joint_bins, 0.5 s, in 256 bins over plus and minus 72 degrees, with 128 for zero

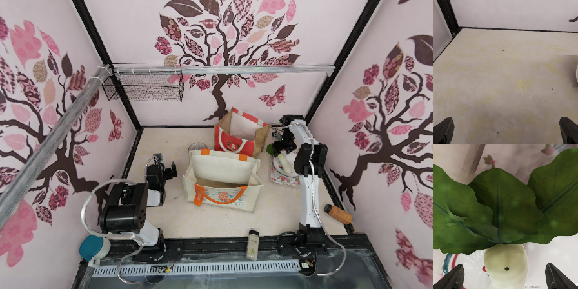R joints -3 148 138 -87 2 -19, 468 -336 55, -11 -2 -99, 27 -96 -1, 77. L joints 1 91 19 50 -4 -1, 382 330 96, 93 10 -36, 10 -99 -1, 96. Camera -131 68 878, 64 -2 -77, -3 -100 1

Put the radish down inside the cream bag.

128 132 131 127 128 128 203 128 128 128 128 128 128 254
